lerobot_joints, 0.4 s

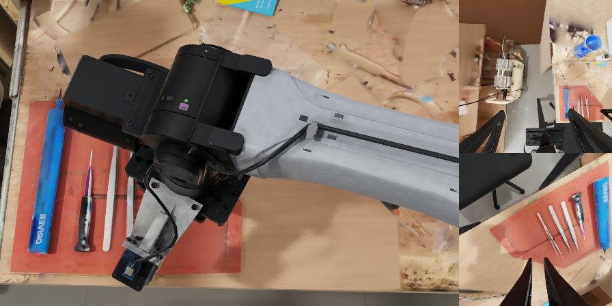R joints 71 143 137 -74 -4 -82, 157 99 66, -2 18 -98, 46 88 15, 20. L joints 12 76 97 -83 6 11, 273 442 306, 48 0 -88, -1 -100 0, 95. Camera 0 8 702, 30 7 -95, 2 -100 -7
{"right_j1.pos": 71.0, "right_j2.pos": 143.5, "right_j3.pos": 136.6, "right_j4.pos": -73.5, "right_j5.pos": -4.2, "right_j6.pos": -81.9, "right_grip.pos": 21, "left_j1.pos": 12.3, "left_j2.pos": 75.8, "left_j3.pos": 96.7, "left_j4.pos": -83.1, "left_j5.pos": 6.2, "left_j6.pos": 11.5, "left_grip.pos": 100}

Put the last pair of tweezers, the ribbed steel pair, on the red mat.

{"right_j1.pos": 63.7, "right_j2.pos": 128.4, "right_j3.pos": 116.8, "right_j4.pos": -72.5, "right_j5.pos": -1.7, "right_j6.pos": -36.3, "right_grip.pos": 22, "left_j1.pos": 12.3, "left_j2.pos": 75.8, "left_j3.pos": 96.7, "left_j4.pos": -83.1, "left_j5.pos": 6.2, "left_j6.pos": 11.5, "left_grip.pos": 100}
